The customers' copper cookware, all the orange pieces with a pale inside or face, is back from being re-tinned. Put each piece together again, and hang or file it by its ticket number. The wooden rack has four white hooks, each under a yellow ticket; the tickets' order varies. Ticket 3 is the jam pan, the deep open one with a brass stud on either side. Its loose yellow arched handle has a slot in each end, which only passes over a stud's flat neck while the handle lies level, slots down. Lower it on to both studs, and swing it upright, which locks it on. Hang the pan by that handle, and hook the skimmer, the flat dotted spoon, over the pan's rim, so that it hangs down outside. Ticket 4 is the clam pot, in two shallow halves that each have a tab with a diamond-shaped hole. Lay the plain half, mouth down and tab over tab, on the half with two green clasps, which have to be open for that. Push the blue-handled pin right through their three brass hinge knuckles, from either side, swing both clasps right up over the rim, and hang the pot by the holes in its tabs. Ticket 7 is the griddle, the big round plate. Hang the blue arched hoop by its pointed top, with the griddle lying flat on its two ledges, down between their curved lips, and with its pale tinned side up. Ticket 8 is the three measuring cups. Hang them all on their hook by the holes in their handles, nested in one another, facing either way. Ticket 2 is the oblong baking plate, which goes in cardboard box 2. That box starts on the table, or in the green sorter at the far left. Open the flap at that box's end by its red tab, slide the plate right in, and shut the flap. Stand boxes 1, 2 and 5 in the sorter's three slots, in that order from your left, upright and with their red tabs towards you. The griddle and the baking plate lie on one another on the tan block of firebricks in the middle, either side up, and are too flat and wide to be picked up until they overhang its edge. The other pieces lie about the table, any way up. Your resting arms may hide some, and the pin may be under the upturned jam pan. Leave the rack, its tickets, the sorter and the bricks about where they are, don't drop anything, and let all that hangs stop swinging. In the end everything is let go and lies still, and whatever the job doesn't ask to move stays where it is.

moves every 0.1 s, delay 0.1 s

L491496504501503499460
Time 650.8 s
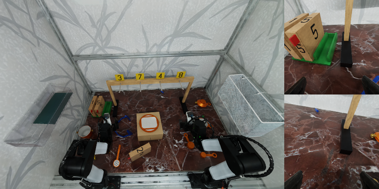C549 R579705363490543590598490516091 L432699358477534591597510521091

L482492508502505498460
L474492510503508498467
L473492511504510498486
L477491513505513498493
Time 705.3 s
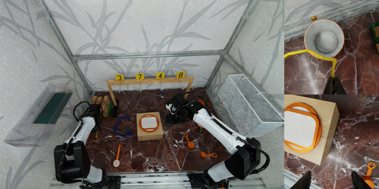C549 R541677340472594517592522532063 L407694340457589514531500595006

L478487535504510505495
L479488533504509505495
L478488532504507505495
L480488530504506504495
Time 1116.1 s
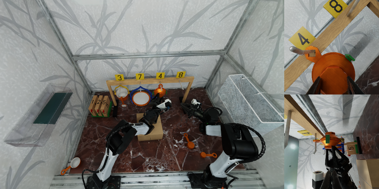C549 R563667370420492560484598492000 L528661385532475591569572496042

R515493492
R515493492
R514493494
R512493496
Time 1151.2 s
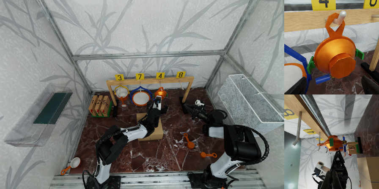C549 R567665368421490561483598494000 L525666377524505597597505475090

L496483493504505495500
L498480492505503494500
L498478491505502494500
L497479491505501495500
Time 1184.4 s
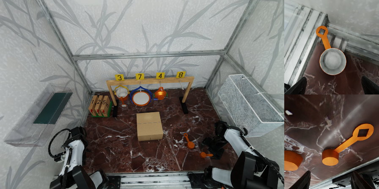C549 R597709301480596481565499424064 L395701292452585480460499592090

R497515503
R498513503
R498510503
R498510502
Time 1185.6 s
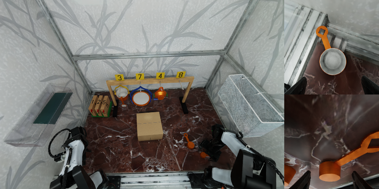C549 R596716300480596482565499424064 L395701292452585480460499592090

R499501501
hold
hold
hold
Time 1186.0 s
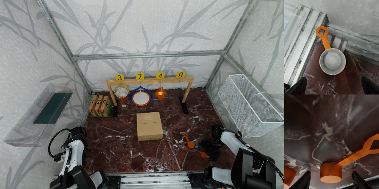C549 R595716300481596482564499423064 L394701292452585480460499592090

R500500500500500500460
R500500500500500500460
R500500500500500500460
R500500500500500500466
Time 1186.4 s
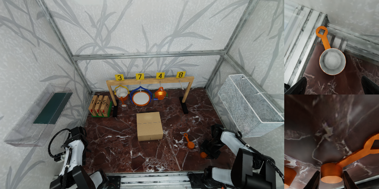C549 R595716300481596482564499423035 L394701292452585480460499592090

R500500500500500500466
R500500500500500500466
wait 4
R499482494
R498464489
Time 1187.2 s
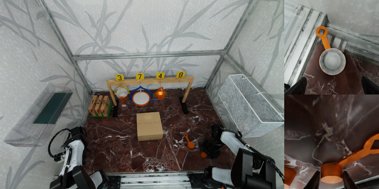C549 R595716300480596482564499423035 L394700292452585480460499592090

R498455501504497496490
R499453516507493493490
R497464523509490490490
R497473525510490487490
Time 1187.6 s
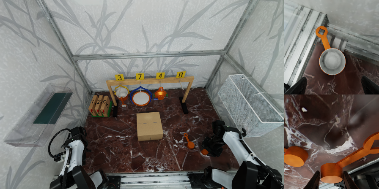C549 R594704305486598489570502428035 L394700292452585480460499592090

R497478525512490485490
R498477528515490483490
R499475532518491482490
R499474536520491482490
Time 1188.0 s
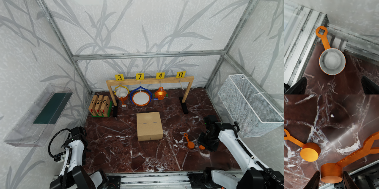C549 R590699310500600498580499440035 L394700292452585480460499592090

R499473538522491482490
R499473539523491482490
R499472540523491483490
R498470542524491483490
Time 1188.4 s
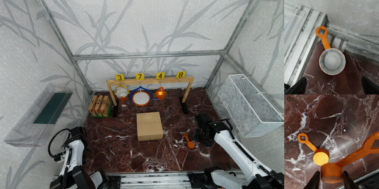C549 R587695318514598514587494452035 L394700292452585480460499592090

R497468543525491483490
R496467544525490483490
R495466543525490483490
R495464544525489483490
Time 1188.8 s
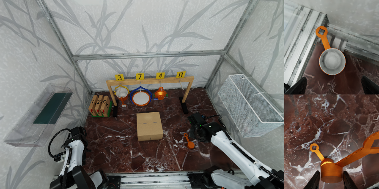C549 R584690326525591533592489462035 L394700292452585480460499592090

R493464544525488482490
R493463544525488482490
R492462544525488482490
R492462544525488482490
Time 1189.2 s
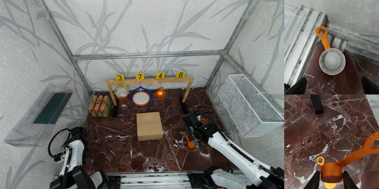C549 R580684336531579553595481474035 L394700292452585480460499592090

R491463542525488482490
R490464540524488482490
R490464538524488482490
R490462538524488482490
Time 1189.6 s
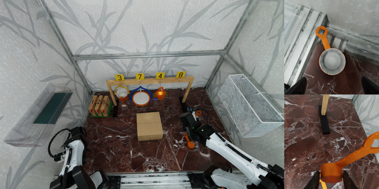C549 R576678345532563571594470484035 L394700292452585480460499592090

R490460538525488483490
R490458538525488483490
R489457538526488483490
R488457538526488484490
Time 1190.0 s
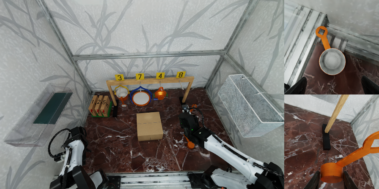C549 R573673354529545584590457493035 L394700292452585480460499592090

R488456537527488484490
R488454537527487485490
R488454538527487487490
R489454536526487488490
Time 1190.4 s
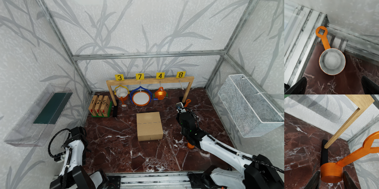C549 R569670364522527594582443498035 L394700292452585480460499592090

R490457529524489492490
R494464523520492495490
R497469520517495498490
R500475518514497500490
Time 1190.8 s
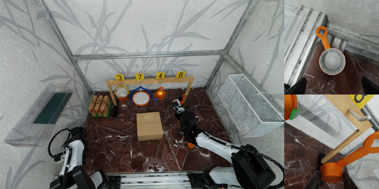C549 R566666372514514598577436498035 L394700292452585480460499592090

R501478516512498501490
R501476514511499502490
R501474513511499502490
R501473514512499502490
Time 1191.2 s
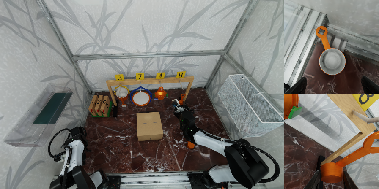C549 R566669375513513598575434499034 L394700292452585480460499592090

R502473515512499503490
R502472514512500503490
R502471511511500503490
R501469508511500503490
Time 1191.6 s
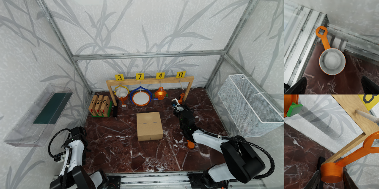C549 R565670377512512598575434499034 L394700292452585480460499592090

R502469507511500503490
R503470506511501503490
R503471506511501503490
R503474505509501503490
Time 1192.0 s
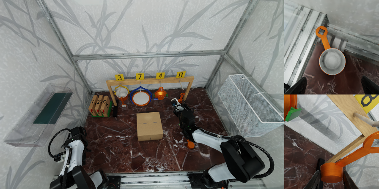C549 R566667378512509599576435497034 L394700292452585480460499592090

R502482503507500503490
R501490501504500502490
R500496500
hold
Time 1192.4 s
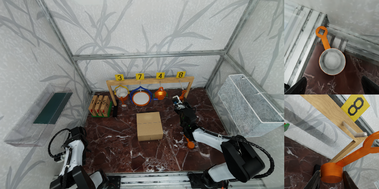C549 R566662379512503599577437492034 L394700292452585480460499592090

hold
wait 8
R500502503
R500502506
R500502508
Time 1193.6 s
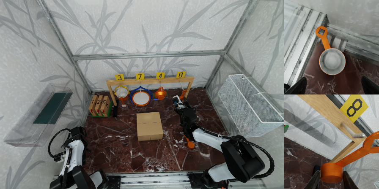C549 R566662379512503599577437492034 L394700292452585480460499592090

R500502510
R501503510
R501503510
R501502508
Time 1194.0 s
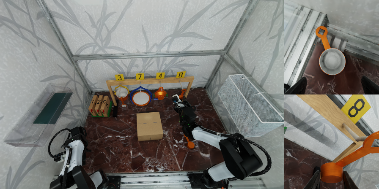C549 R566662382512503599577437493034 L394700292452585480460499592090

R501501505
R500501503
R501502502
R501502502
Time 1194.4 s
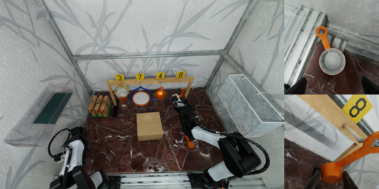C549 R566662383512503599577437493034 L394700292452585480460499592090

R501502502
R501501502
hold
hold
hold
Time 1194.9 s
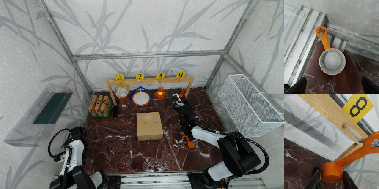C549 R566662383512503599577437493034 L394700292452585480460499592090

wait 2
R499502503
R499503506
R499504508
R500503508
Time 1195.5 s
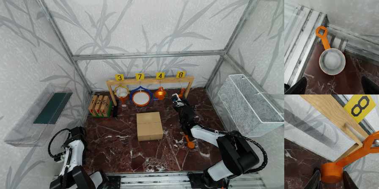C549 R566663385512504599577437493034 L394700292452585480460499592090

R500500504
R500499502
R500498500
R500498500
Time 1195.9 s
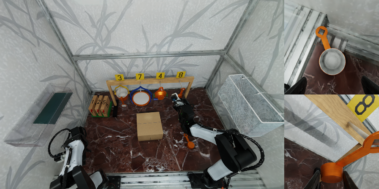C549 R566664386512504599577436493034 L394700292452585480460499592090

R500498500
R500498500
R500498500
R500498500
R500498500
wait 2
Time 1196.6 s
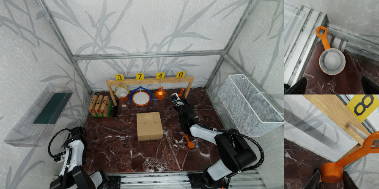C549 R566664386512503599577437493034 L394700292452585480460499592090

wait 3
R500502502
R500505504
R500505507
R499503510
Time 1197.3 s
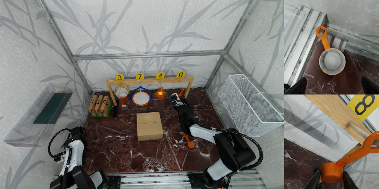C549 R565665387512503599577437493034 L394700292452585480460499592090

R500501510
R499499510
R500498509
R499499507
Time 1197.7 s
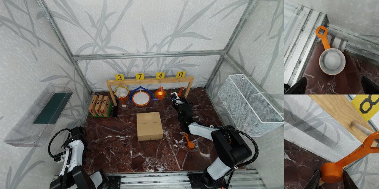C549 R565665390512503599577437493034 L394700292452585480460499592090

R499501506
R499502507
R500502506
R500500504
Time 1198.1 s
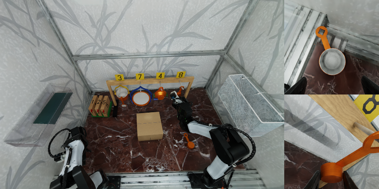C549 R565666392512503599577437493034 L394700292452585480460499592090

hold
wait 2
R500500500500500500514
R500500500500500500514
R500500500499500500513
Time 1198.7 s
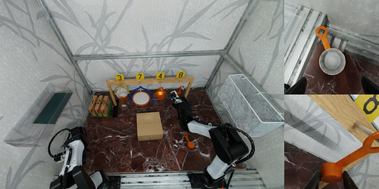C549 R565666393512503599577437493046 L394700292452585480460499592090

hold
R499501485
R498502470
R498502466
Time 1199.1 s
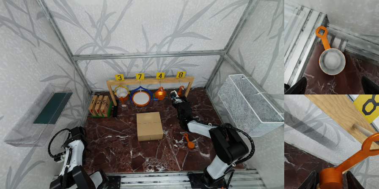C549 R566667391512504599577437493047 L394700292452585480460499592090

R500503460494501502500
R502507459489503504500
R505512465488503504500
R507520465482505504500
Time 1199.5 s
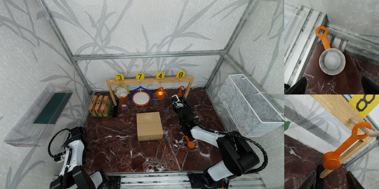C549 R565665380511509599580440496047 L394700292452585480460499592090

R508530463476505505500
R509536456471506505500
R511536452469506506500
R512537452468507506531
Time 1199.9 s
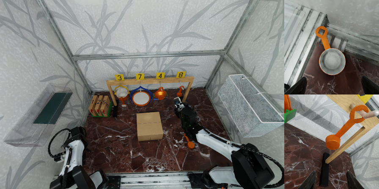C549 R567670371513529595584446505047 L394700292452585480460499592090

R512537451468507506531
R512536450468506506516
R512536448468506506500
R511534447468505506500
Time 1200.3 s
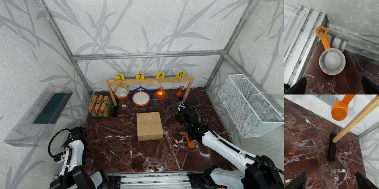C549 R570677359515555582588455513077 L394700292452585480460499592090

R511533447468505507500
R511532446468505507500
R511531446469505507500
R512529446469505507500
